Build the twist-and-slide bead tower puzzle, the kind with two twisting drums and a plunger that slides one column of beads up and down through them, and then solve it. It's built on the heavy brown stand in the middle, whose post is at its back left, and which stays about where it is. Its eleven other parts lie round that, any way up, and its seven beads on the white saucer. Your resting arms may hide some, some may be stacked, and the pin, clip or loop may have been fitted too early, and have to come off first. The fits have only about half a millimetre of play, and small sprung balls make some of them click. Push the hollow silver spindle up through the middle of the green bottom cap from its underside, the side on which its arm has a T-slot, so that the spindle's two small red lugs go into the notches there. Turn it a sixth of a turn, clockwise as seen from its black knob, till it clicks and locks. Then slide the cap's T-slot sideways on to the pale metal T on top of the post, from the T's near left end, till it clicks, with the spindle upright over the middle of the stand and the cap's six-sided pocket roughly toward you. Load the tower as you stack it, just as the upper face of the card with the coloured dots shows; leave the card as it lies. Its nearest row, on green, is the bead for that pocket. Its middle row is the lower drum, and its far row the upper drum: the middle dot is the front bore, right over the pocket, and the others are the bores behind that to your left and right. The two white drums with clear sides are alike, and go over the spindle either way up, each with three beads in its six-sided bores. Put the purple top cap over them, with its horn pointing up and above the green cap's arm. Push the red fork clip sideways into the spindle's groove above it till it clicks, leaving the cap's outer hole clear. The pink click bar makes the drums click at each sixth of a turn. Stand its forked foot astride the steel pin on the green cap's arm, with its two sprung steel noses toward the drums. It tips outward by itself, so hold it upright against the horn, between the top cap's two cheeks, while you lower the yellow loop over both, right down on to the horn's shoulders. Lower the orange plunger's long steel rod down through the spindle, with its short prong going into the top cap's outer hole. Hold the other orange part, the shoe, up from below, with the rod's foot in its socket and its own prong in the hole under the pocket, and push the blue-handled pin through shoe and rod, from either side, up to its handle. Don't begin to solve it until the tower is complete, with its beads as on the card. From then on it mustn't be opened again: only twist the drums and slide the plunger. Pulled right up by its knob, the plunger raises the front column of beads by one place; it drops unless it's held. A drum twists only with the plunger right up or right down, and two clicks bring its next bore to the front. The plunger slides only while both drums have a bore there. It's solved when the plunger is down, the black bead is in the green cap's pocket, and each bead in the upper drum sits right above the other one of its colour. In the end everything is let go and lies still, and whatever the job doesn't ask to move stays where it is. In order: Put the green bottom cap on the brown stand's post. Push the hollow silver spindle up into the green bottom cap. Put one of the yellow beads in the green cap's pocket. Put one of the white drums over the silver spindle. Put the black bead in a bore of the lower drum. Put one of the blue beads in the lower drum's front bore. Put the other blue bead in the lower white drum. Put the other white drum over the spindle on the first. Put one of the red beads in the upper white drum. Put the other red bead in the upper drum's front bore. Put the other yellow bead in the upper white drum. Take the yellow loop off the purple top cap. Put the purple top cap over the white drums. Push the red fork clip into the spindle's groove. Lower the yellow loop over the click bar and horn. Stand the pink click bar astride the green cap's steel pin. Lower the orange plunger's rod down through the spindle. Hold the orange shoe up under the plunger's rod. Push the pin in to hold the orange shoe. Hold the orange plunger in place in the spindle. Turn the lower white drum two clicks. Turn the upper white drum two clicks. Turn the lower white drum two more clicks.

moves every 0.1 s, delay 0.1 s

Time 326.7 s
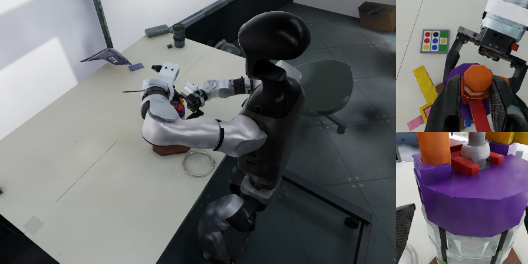C550 R480669408428510432431501573083e557654435 L483646412522571567594503465019e482599339

R497495504
R497495504500501501481
R497495504500501501481
R499496502500500501490
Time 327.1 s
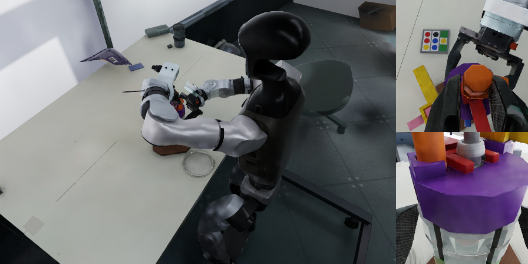C550 R479670409427510432432501573074e557654435 L483646412522571567594503465019e482599339

R500496500499499501493
R500496500500499501493
R500496500500499501493
R500497500500504502490
